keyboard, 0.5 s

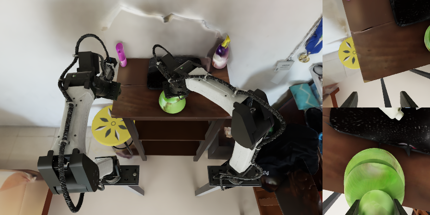R 41 721 456, -6 94 35, 98 -1 21, 39. L -207 649 422, 15 87 46, 96 0 -29, 51. Camera 844, -2 89 47, 100 2 0

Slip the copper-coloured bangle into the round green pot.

R> x39 L> x1
